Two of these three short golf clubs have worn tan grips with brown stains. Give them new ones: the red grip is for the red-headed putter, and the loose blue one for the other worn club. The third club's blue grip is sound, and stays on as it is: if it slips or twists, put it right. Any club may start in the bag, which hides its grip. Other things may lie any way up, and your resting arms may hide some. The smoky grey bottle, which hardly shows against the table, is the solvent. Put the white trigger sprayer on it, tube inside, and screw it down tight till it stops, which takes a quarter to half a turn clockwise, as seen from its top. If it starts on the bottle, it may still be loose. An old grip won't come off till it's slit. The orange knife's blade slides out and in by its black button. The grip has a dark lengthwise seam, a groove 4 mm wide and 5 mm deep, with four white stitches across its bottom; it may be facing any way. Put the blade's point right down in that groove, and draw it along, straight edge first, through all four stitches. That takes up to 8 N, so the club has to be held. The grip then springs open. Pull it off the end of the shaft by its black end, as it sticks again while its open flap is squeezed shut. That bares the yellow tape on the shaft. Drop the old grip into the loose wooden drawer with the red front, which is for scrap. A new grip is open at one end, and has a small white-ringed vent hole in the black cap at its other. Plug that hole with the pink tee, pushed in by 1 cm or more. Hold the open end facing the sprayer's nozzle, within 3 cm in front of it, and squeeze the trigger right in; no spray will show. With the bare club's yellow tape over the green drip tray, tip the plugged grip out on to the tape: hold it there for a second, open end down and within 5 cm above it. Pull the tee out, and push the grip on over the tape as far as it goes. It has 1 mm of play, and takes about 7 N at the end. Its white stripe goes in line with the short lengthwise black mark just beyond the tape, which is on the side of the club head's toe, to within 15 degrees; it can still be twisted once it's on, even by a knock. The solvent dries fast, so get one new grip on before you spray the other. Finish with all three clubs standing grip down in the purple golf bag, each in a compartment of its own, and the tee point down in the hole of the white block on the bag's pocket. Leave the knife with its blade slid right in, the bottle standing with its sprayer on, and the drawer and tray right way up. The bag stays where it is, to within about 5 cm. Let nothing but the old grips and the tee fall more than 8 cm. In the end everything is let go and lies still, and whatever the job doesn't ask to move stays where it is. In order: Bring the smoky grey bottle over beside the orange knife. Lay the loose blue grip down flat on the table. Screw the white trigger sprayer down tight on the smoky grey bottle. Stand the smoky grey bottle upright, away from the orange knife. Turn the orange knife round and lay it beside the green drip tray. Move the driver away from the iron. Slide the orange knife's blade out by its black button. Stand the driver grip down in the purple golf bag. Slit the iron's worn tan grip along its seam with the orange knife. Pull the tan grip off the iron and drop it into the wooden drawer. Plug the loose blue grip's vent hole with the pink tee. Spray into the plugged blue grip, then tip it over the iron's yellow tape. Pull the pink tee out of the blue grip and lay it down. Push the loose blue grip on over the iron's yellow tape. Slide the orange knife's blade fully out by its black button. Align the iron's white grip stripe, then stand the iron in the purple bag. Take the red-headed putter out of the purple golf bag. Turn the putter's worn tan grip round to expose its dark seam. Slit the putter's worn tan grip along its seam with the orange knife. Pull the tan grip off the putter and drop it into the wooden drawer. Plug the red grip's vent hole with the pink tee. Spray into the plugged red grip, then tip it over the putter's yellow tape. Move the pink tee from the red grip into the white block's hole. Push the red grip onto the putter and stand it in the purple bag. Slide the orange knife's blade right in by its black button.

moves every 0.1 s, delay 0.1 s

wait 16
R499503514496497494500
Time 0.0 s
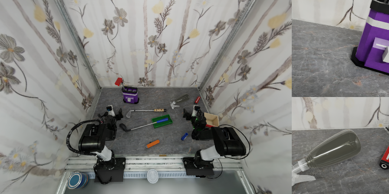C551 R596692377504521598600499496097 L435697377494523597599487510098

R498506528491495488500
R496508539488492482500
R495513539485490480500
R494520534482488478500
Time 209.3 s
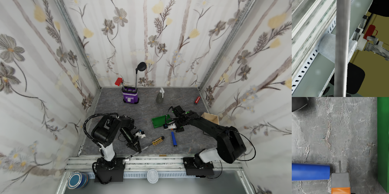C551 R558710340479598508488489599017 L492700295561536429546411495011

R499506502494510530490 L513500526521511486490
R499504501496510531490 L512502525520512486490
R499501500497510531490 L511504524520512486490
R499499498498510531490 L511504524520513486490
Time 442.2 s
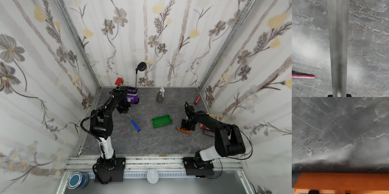C551 R582717342494600502594506465007 L460697368511599499581491558011

R498512501 L498508501494498495490
R498512499 L498506499494499496490
R498512499 L499505497495500497490
R498512499 L499504495495500498490
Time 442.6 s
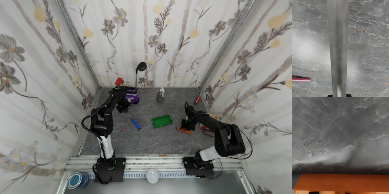C551 R582717342494600502594506465007 L460698370515599499579489560011

R498512499 L498504494495500498490
R498512499 L498504493495500499490
R498512499 L498504493494500499490
R498512499 L498504493494500499490
R498512499 L498504493494500499490
R498512499 L498504493494500499490
R498512499 L497504493494500499490
R498512499 L498504493494500499490
R498512499 L498504492495500499490
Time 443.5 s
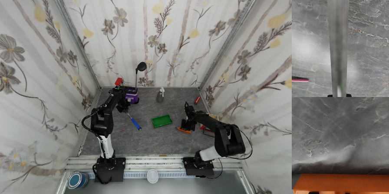C551 R582717342494600502594506465007 L460698371515599499579489560011

R498512499 L498503492495500499490
R498512499 L498502492495500499490
R498512499 L498503492495500499490
R498512499 L497503492495500499490
R498512499 L497502492495500499490
R498512499 L497503492495500499490
R498512499498500500540 L498503492495500499490
R498512499498500500540 L498503492495500499490
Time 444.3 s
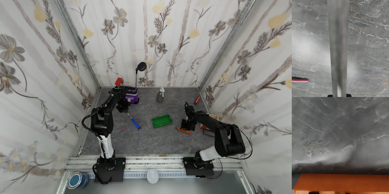C551 R581716343492600504594509466024 L460698371516599498579488560011

R503512498498500498540 L498503492495500500490
R503513495496500498536 L498503492495500500490
R502513494496500498527 L498503492495500500490
R500513495496500500510 L498503492495500500490
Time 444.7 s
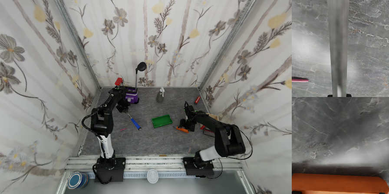C551 R582717343495600504594506466079 L460698371516599498579488560011

R499511496497500500500 L498503492495500500490
R498508498 L498502493496500500490
R498508498 L498502495497500499490
R498508498 L499500497
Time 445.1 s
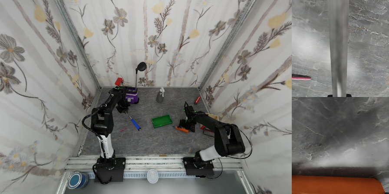C551 R582718343495600504594505466080 L459699369515599495579490560011

R498508498
R498508498
R497507498
R497507498
R497507498
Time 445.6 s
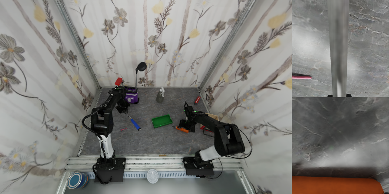C551 R582718343496600503594505466080 L459699369516599495579490560011

R497507498
R497507498497500502500
R497507498
R497507498
R497507498
R497507498
R497507498
R497488498498500502480
R497469497498500502480
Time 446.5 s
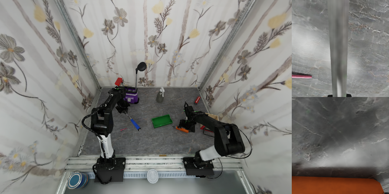C551 R582718343496600503594505466072 L459699369516598495579490560011

R497463498498500502489
R499460501
R501467499
R502473496
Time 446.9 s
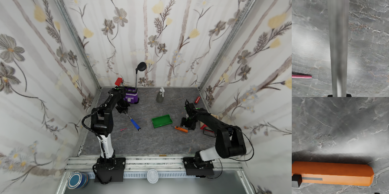C551 R581709343493600502594507466061 L459699369516598495579490560011

R502477497
R501478499
R501480501
R501482501
